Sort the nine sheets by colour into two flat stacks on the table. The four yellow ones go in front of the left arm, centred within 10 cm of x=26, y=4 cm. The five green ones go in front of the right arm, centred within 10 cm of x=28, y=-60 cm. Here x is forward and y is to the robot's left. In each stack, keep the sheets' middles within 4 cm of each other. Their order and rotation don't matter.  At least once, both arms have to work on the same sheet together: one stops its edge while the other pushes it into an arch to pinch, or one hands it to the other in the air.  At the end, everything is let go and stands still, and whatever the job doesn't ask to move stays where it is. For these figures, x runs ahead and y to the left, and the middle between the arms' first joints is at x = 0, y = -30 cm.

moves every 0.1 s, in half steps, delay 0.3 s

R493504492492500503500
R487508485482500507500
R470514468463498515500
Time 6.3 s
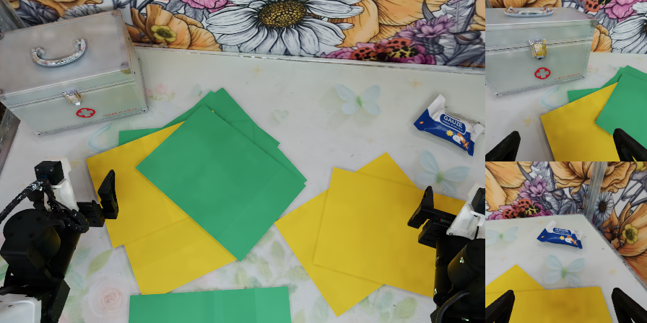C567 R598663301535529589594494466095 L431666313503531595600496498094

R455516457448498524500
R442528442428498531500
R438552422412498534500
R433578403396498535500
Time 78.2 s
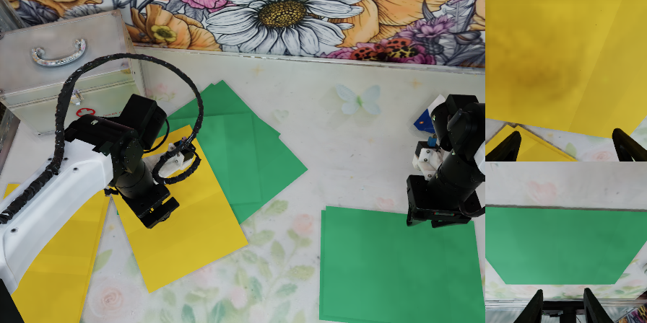C567 R582668289499597475600500493040 L460676302501600502564501423092

L504508500496514502500
L504510500496508502500
L504510502496506502500
L504510502
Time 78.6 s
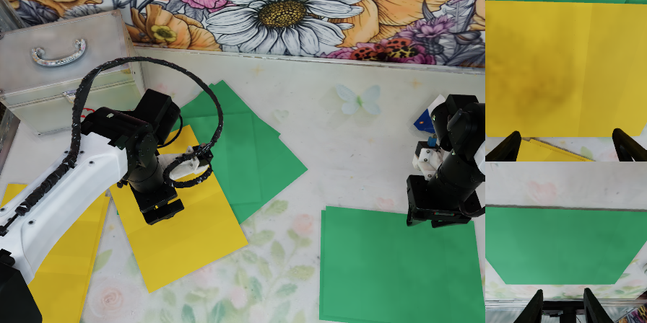C567 R582668289499597475600500493040 L463676304500600501548501412092

L504508502
L504504500
hold
hold
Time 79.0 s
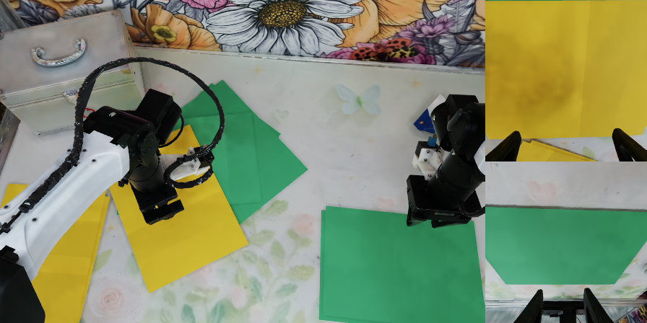C567 R582668289499597475600500493040 L463677304500600500546500411092

hold
hold
hold
L511512511500496500500
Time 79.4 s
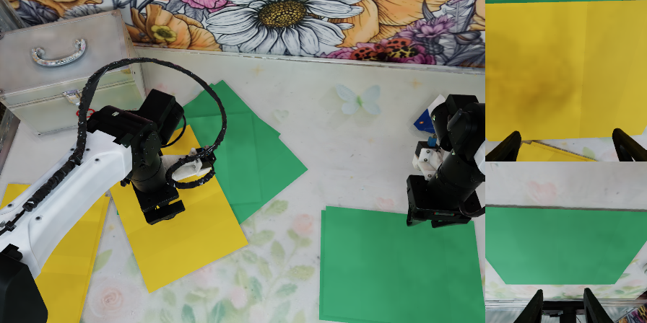C567 R582668289499597475600500493040 L464677304499600500545500411092

L522524523
L539550535502492500500
L547570541502488500500
L536572533502486500500
L524564524504488498500
L507540514504490498500
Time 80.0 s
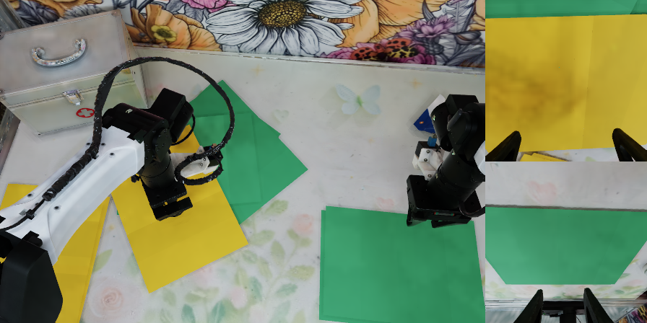C567 R582668289499597475600500493040 L467682307499600499545499411092

L503524508504492498500
L500524500500494500500
L498524496498494500500
L495522492496494500500
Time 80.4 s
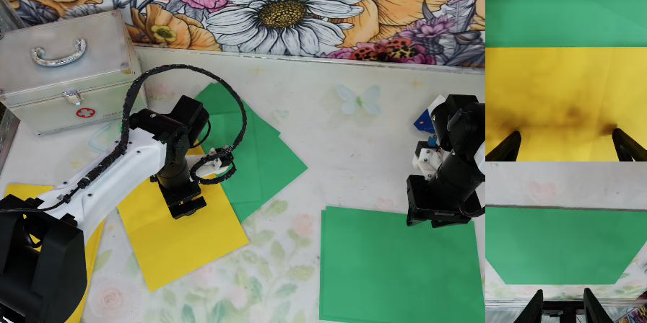C567 R582668289499597475600500493040 L471690310498600499547500412092

L495524490496494500500
L495524490496494500493
L495524490496494500493
L495522488494496500490
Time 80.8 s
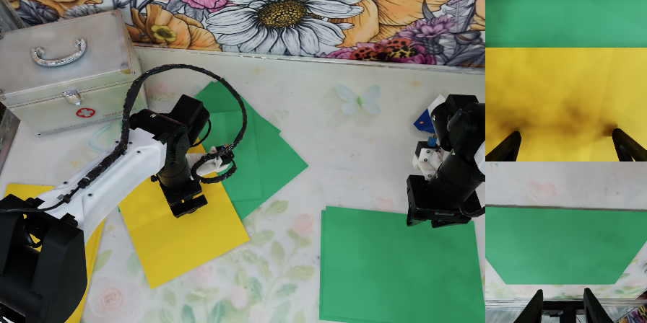C567 R582668289499597475600500493040 L471690311499600500548501412092

L495522486494496500494
L495524486494496500488
L495524486494496500491
L495524486494496500487
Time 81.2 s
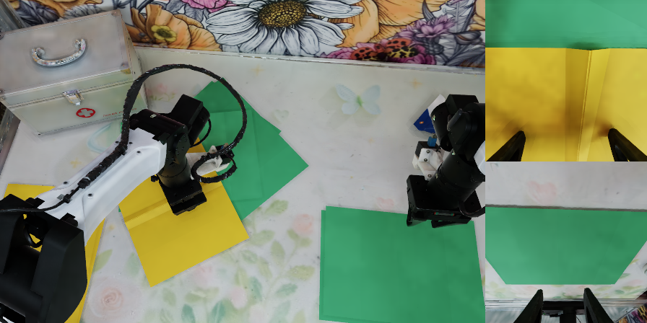C567 R582668289499597475600500493040 L471690311499600501548501412082

L495522486492498501491
L495524486492498503484
L495524486492498503489
L495524486492498503483
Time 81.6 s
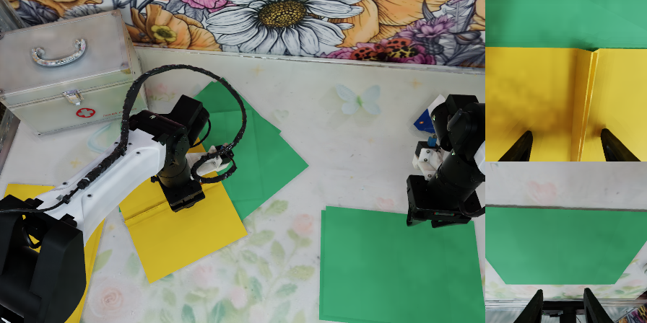C567 R582668289499597475600500493040 L471690311499600501549502413067

L493524486492500503488
L493524486492500503478
L493524486492500503485
L493526486492500503475
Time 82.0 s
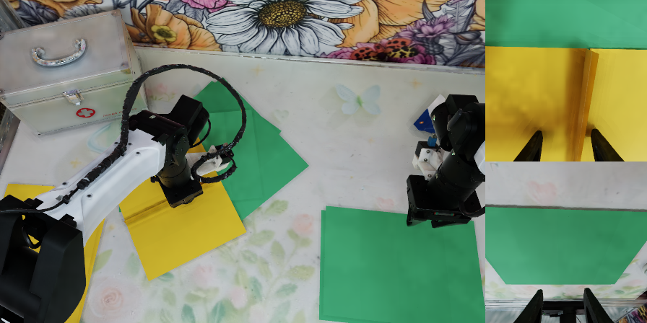C567 R582668289499597475600500493040 L471690311499600501549501413047

L493524486492500503483
L493526486492500505478
L493526486492500505487
L491526489492500505500
